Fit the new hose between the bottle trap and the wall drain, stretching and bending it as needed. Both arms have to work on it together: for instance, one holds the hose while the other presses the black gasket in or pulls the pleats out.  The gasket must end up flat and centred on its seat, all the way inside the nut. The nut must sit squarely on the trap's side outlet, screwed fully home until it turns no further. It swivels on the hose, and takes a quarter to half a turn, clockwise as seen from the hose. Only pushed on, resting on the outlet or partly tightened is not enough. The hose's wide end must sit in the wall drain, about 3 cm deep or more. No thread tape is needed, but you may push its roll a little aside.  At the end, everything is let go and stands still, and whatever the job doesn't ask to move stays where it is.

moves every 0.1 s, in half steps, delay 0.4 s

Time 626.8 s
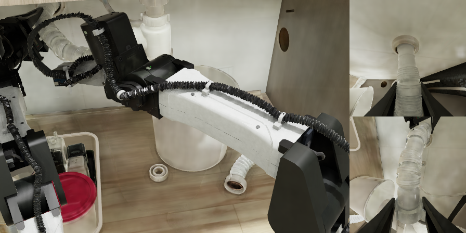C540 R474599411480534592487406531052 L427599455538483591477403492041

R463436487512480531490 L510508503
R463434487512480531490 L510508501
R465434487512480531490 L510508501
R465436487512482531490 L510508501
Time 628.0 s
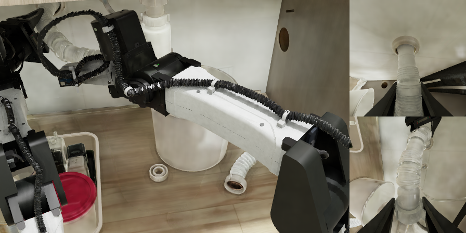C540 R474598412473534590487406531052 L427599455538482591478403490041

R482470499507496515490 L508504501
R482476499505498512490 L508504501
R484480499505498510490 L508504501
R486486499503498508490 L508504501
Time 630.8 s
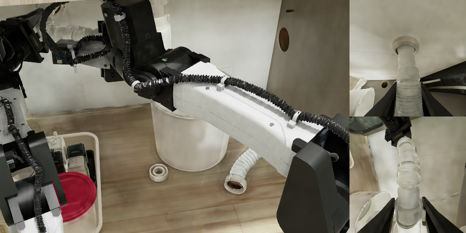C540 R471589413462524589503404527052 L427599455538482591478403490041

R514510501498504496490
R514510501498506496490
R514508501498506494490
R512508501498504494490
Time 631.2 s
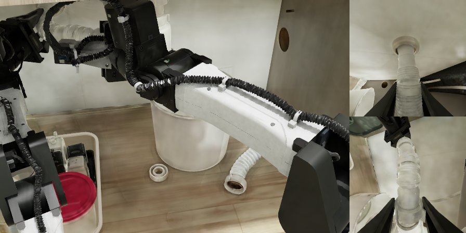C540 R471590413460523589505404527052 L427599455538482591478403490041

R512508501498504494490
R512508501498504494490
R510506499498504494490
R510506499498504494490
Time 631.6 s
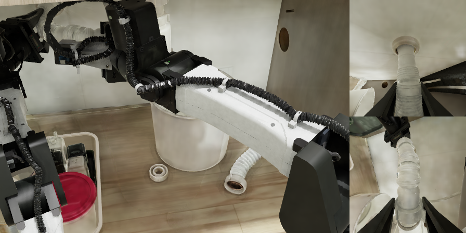C540 R471590413460522589506404527052 L427600455539482591479403490041

R510506499498504494490
R508506499498504494490
R508506499498502496490
R508506499498502496490
R508506499498502496490
R506506498498502494490
R506506498498502494490
R506506498498502494490
R506506500
R506506500
R506506500
R504506500
R504506500
R504504500
R504506500
R508500501
R512496501498504496490
R518496501498504496490
R518496501
R520496503
R524496506
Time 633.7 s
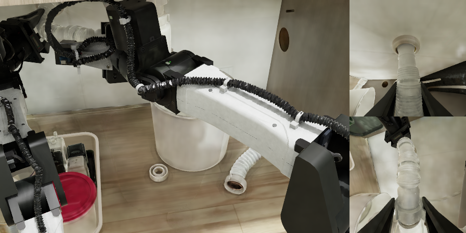C540 R471590412460523589505404527052 L428600455539482590479403490041

R522502506
R521508508
R519512509
R517516511502502496490
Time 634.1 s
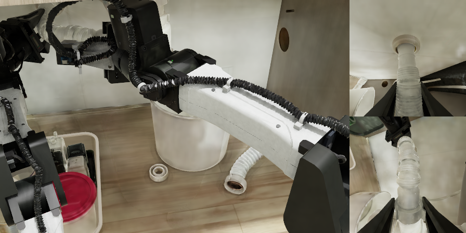C540 R472590412461524589505404528052 L428600455539482590478403490041

R515516513503502488490
R517516513501504482490
R519518513502504474490
R521518514502504468490
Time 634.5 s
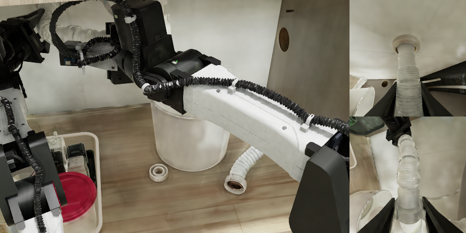C540 R474590411461524589505404528052 L428600455539482590478403490041

R527516514502504468490
R531516516500504470490
R535516517500506474490
R539514517498506476490
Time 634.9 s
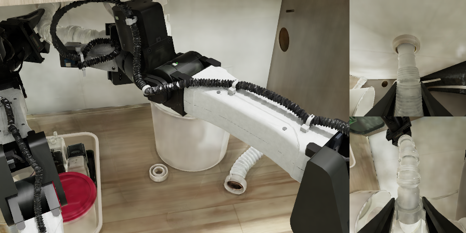C540 R474589411461523589502403526052 L428600455539482590478403490040

R539514517498506478490
R539514517498508480490
R537514517498508480490
R537514517497508482490
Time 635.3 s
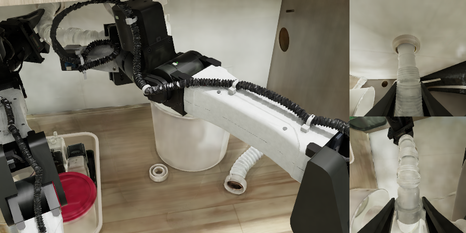C540 R474589411461523589497403524052 L428600455539482590478403490040

R539514517497508482490
R537514517497508482490
R537514517497508482490
R539512517497508482490
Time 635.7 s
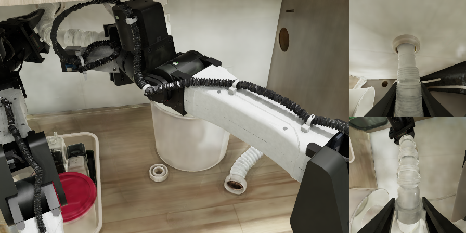C540 R474590411460524588496403524052 L428600455539482590478403490040

R539512517497508482490
R537512517497508482490
R539512517497510482490
R539512517497510482490
R539512517497510482490
R500500500500500500490
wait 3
R496502504500506498490
R490504503500510496490
R492504505500512496490
R495504514500516496490
R492508521500520494490
R492510527500524494490
R493514536500528494490
R491518541500530496490
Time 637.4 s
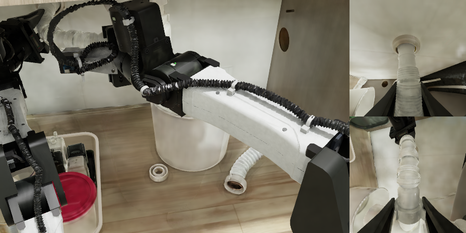C540 R473590409462524589495403525052 L428600455539482590478403490040

R489524543500532498490
R489530545500528500490
R491536545500522502490
R493538546500518504490
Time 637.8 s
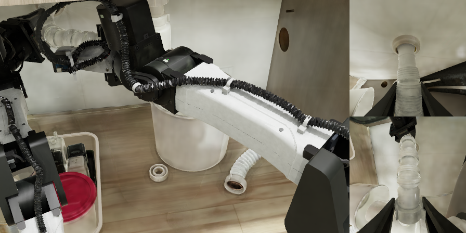C540 R473588408468526591493403525052 L428600455539482590477403490040

R490538547500518504490 L504500498
R490538547500518504490
R490538547500516504490
R491538543500514504490
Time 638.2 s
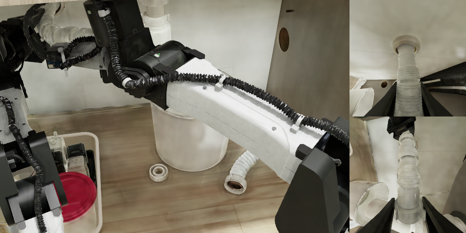C540 R472586408474526593492404525052 L428600456538482591477403490040

R489536535500510504490 L502500496
R490528527 L500500494
R491520519 L500498494
R491516513 L499498492496504496490
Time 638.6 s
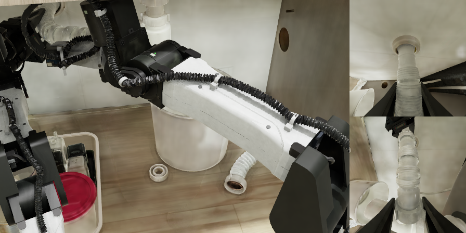C540 R472588410478526594494403525052 L428600456538482591479403489040

R491514513 L499496492496504496490
R491514511 L499496492496504496490
R491512509 L499496492496504496490
R491510509 L499496492496506494490
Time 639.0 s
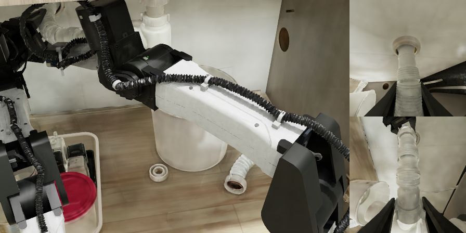C540 R472589412482526595495403525052 L428600456537482591481403488040

R491510509 L499496492496506494490
R491510507 L499496492496506494490
R492510505 L499496492496506494490
R492508505 L499496492496506494490
R490508503 L499496492496506494490
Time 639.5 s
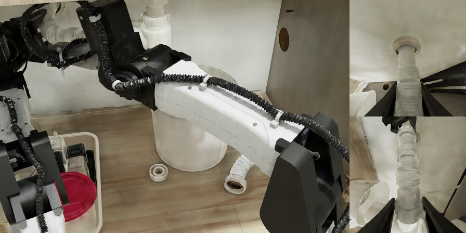C540 R472590413482526595495403525052 L428600457537482591481403488040

R490508501 L499496492496506494490
R488508499 L499496492496506494490
R484506495498494500490 L499496492496506494490
R484506495498494500490 L499496492496506494490
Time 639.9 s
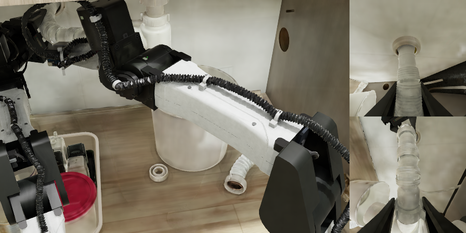C540 R473590414483525595496403525052 L428600457537482591481403488040

R486506495498494500490 L501496492496506494490
R486506495498494500490 L501496492496506494490
R486506495498494500490 L499496492496506494490
R490506493 L499496492496506494490
R497508492498496498490 L501496492496506494490
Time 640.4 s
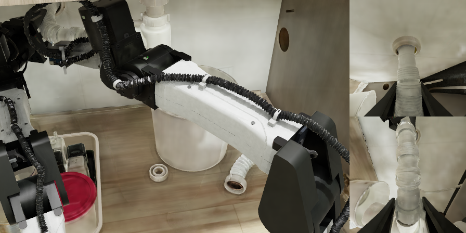C540 R473590415483525595496403525052 L428600457537482591481403488040

R501508490 L499496492496506494490
R503508488 L499496492496506494490
R507510484 L499496492496506494490
R509508483498494498490 L501496492496506494490
R511504481498494496490 L501496492496504496490
R511500481496494496490 L501496492496504494490
R511498481496494496490 L501496492496504494490
R511496481496494494490 L499496492494506494490
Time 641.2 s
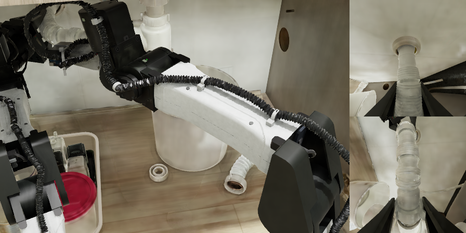C540 R473592415483524596497403524052 L428600456537482591481403488040

R511496481496494496490 L501494492494506496490
R511496481496494496490 L501494492494504496490
R511494481496496494490 L501494492494504494490
R509492483498496494490 L500496494494504494490
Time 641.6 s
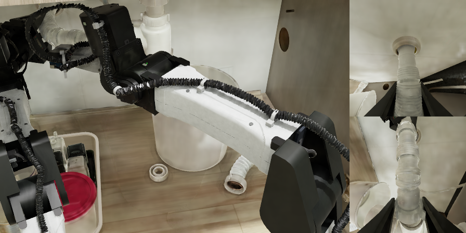C540 R473592415483524596497403524052 L428600456537481591481403487040

R509492483498498494490 L500496496494502494490
R509492485498500494490 L500496498494502494490
R511492489498500494490
R513494491498502494490
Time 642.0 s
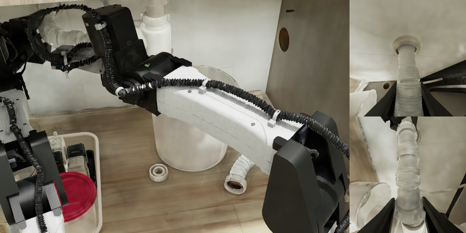C540 R473593415481525595498403525052 L428600456538481591481403488040

R515494493500504494490
R512494495500504494490
R514494497500506494490
R514494497500506494490
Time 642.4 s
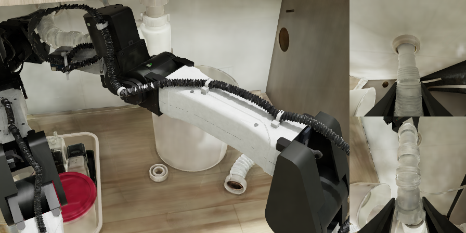C540 R473593414478526594497403526052 L428600455539482590479403490040

R514494497500506494490
R514494499500506494490
R514494499500506494490
R514496499500506494490
R514496499500506494490
R514496499500506494490
R514496499500506494490
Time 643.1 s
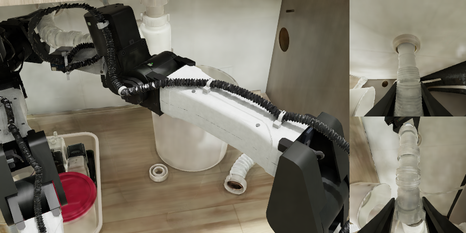C540 R473593413478526594497403526052 L428600455539483590478403491040

R516498499501504488490
R516500499501502482490
R516502499502500476490
R516504499500498470490
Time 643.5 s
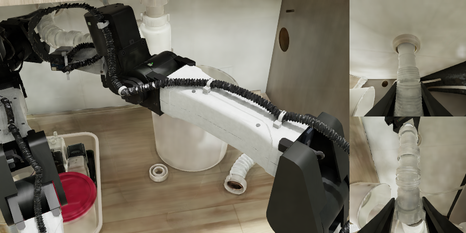C540 R473593413478526594497403526052 L428600455539483590478403491040

R516508499500496468490
R514510499499494466490
R514508501498494468490
R514508501498496470490
R514504501498496474490
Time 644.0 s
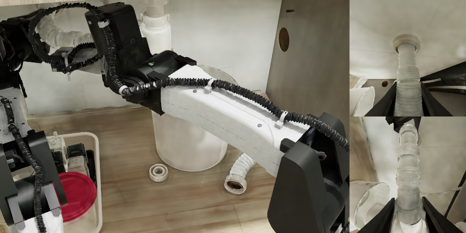C540 R473592413478525594492403524052 L428600455539483590478403491040

R514498501498498478490
R514494501498498480490
R514492501497500482490
R512490503499500484490
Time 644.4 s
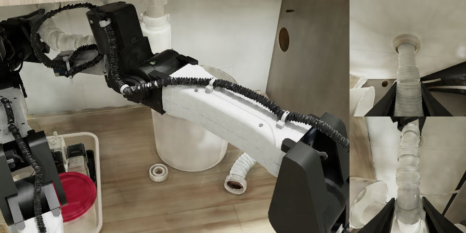C540 R473592413478526594485404523052 L428600455539483590478403491040

R512486503499502484490
R512486503501502484490
R512486503503504484490
R514488505503506484490
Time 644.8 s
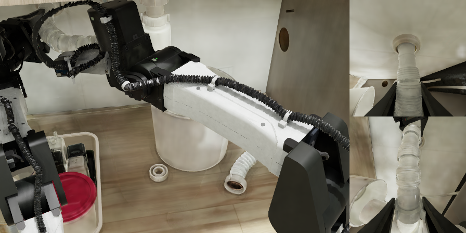C540 R474592413477528593483405524052 L428600455539483590478403491040

R514488505503506486490
R514488505503506486490
R514486505505506486490
R514486505505506486490
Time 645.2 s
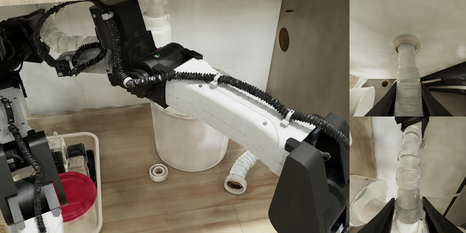C540 R474592413475530592481405525052 L428600455539483590478403491040

R514486505505506486490
R514488505503508486490
R514488505503506486490
R516488505503508486490
R516486507505508486490
R514486505505508486490
R516486507505506492490
R519486507502506500490
R520486505502506504490
R518488503501504510490
R520488503501504514490
R522490504501504516490
R524488506501504518490
R526486506503504518490
R525482508503506516490
R525478508503508514490
R525476510503510514490
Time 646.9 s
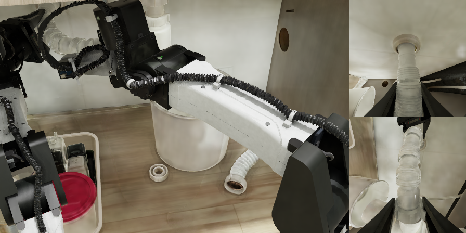C540 R474593413473530591483405526052 L428600455539483590478403491040

R527476510503512514490
R527476510503512514490
R525476510503512514490
R527476510503512514490
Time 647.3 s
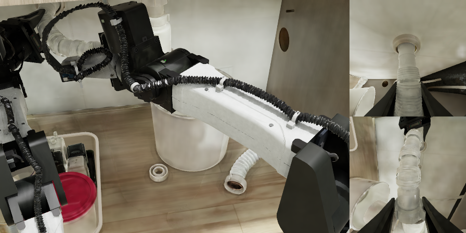C540 R474594412470530590483405526052 L428600455539483590478403491040

R527476510503512514490
R527476510503512514490
R527476510503512514490
R527476510503512514490
R525476510503512514490
R527476510503512514490
R525478510503512508490
R523482510504512500490
R521484510506514494490
R519486509507514490490
R517490509507514484490
R516492507508514479490
R519488509508516479490
R521488512506516478490
R521488514505516480490
R523488516503516482490 L502502500502500506490
R525486516505516484490 L502502500504498506490
R525482518505516484490 L500502500504498506490
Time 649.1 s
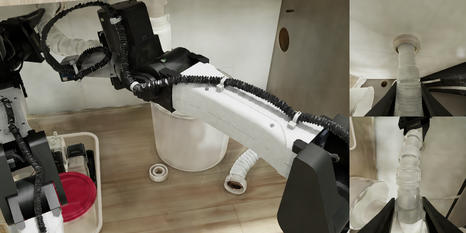C540 R474593412470530591481405525052 L428599455539483590477403492040

R525478516507516486490 L500502500504498506490
R523474516507516486490 L498502500504498506490
R523474516507516488490 L500502500504498506490
R523474516509516489490 L500502500502498506490
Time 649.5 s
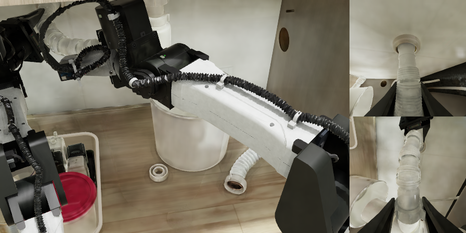C540 R474592411471531590479406526052 L428599455539483590476403492040

R523474516509516491490 L500502500502498506490
R521474514511516491490 L498502500502498506490
R521474514511516491490 L498502500502498506490
R521472514511516491490 L500502500502498506490
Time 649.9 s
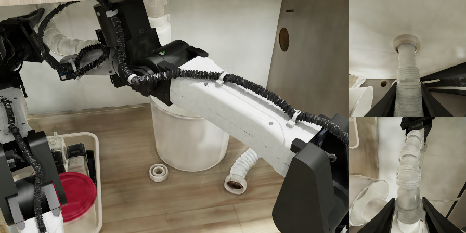C540 R474592411471533590478406527052 L428599455539483590476403492040

R523472516511516491490 L500502500502500506490
R525472516511516491490
R525472516511516491490
R523472516511516491490
R521472516511516491490
R521472516511516491490
R523472516511516491490
R523474518511514493490
R521474518511514493490
R519474517511512493490
R519474517510512495490
R519474519508512495490
R519474519508512495490
R518472521510512495490
R518472521510512497490
R518472521510512497490
R518472521510512497490
R518472521510512497490
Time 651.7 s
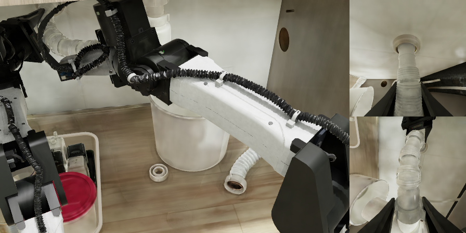C540 R474592411471533590477407527052 L428599455539483590476403492040

R518472521510512497490
R518472521510512497490
R518472521510512497490
R518472521510512497490
R518472521510512497490
R518472521510514497490
R518472521510514497490
R518472521510512497490
R518472521510512497490
R518472521510514497490
R510476521510514501490
R504478520510516503490
R499480518510516505490
R495482518509518509490
R498482522509520509490
R492484521509520511490
R488486521509520515490
R490486525509522519490
R490486527510524525490
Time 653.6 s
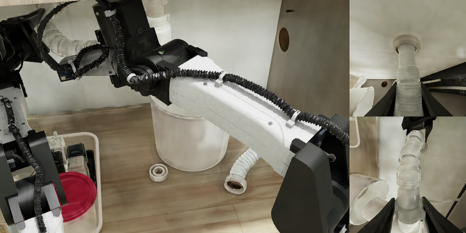C540 R474593411472533590477407527052 L428600455539483591477403492040

R492486529510524529490
R491484533512526533490
R491482533514524533490
R491480535514524531490
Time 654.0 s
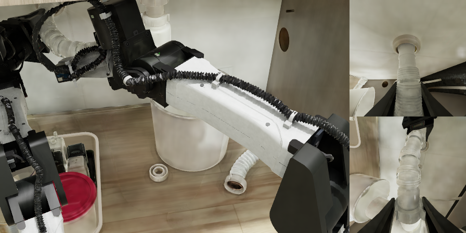C540 R474593410475534591479407529052 L428600455539483591479403491040

R491480535514522531490
R491478535514520531490
R491478535514520531490
R489478535514520531490
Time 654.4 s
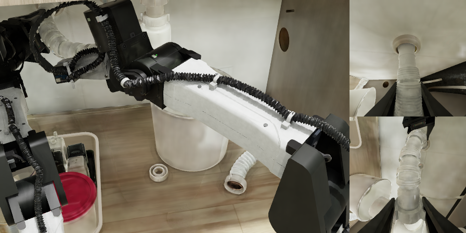C540 R474594410476535591480407530052 L428600455539483591480403491040

R487478533514518531490
R487474533514514529490
R486468529514510529490 L500496496498502494490
R486462523514504525490 L500496496496502494490
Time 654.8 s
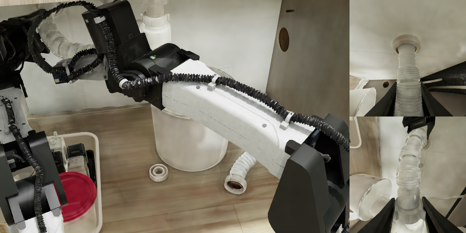C540 R473595410479534591481407531052 L428600455539483591481402490040

R489460519514502523490 L500496494496502494490
R489460519514502521490 L500496494496502494490
R489460517514500521490 L500498494498502496490
R491460515513500519490 L500498496
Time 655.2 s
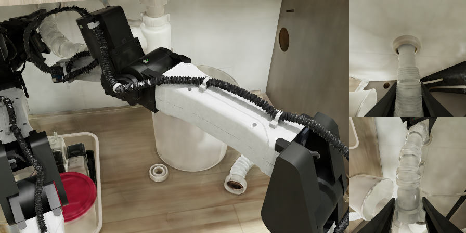C540 R473597411483534593486406532052 L428600456538483591481402489040

R491460511513500517490 L500498496
R500500500500500500490 L498498494
L500498494
L500498494
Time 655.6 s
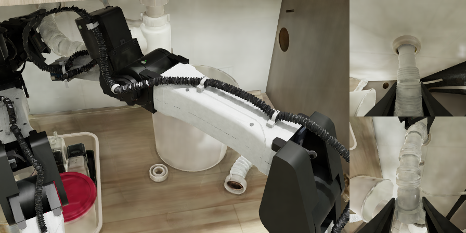C540 R473597412483533593488406531052 L428600456538482591480403489040

L500498494
L500498496
L500498496
L500496494
R498494498502494504490 L496498496498500498490
